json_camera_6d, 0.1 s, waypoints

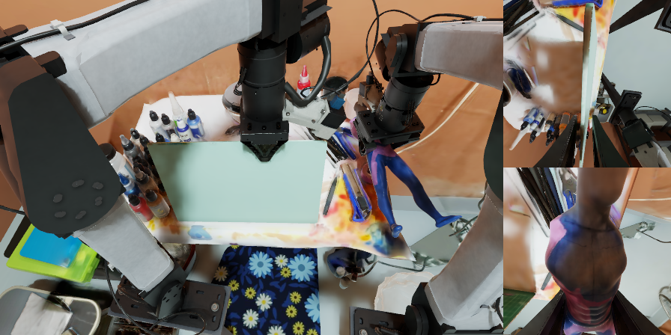R 258 -40 603, 7 53 85, 98 -18 3, 55. L 21 -28 479, 5 63 78, -1 78 -63, 22. Camera 569, -9 -58 -81
{"right": {"position": [0.258, -0.040, 0.603], "rotation": [-0.165, -0.832, 0.530, 0.984, -0.178, 0.028], "gripper": 0.055}, "left": {"position": [0.021, -0.028, 0.479], "rotation": [0.999, -0.023, -0.046, -0.011, 0.777, -0.630], "gripper": 0.022}}

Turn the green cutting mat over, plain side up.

{"right": {"position": [0.257, -0.040, 0.604], "rotation": [-0.177, -0.829, 0.530, 0.982, -0.186, 0.036], "gripper": 0.030}, "left": {"position": [0.026, -0.047, 0.510], "rotation": [0.996, -0.002, -0.094, -0.066, 0.695, -0.716], "gripper": 0.029}}
